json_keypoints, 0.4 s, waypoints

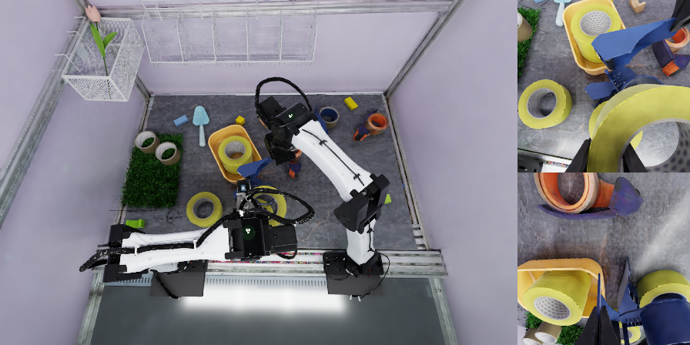R 330 -32 177, 9 13 -99, -92 -37 -13, 3. L 146 53 213, 63 11 -77, 15 -99 -2, 28. Camera 0 0 851, 38 3 -93, 2 -100 -3
{"right": {"points": [319.6, -47.4, 295.0, 340.7, -27.5, 178.0, 319.8, -35.9, 175.0]}, "left": {"points": [70.3, 39.9, 305.5, 149.5, 28.9, 212.9, 142.4, 76.5, 213.7]}}

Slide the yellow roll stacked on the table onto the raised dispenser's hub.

{"right": {"points": [319.4, -47.5, 294.8, 339.3, -28.2, 177.6, 320.9, -35.5, 174.9]}, "left": {"points": [99.6, 20.1, 282.1, 183.3, 28.2, 195.9, 180.5, 47.9, 197.3]}}
